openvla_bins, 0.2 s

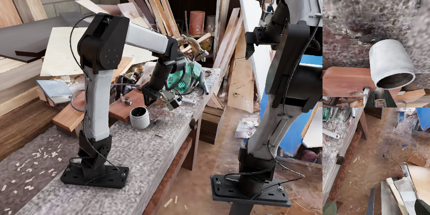R 322 -162 663, 5 47 88, 100 4 -8, 92. L -51 -18 822, -35 70 63, -43 48 -77, 12. Camera 545, 0 -83 -55

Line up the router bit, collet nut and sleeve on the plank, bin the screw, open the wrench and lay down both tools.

128 128 128 128 128 128 255 110 123 141 126 129 133 15
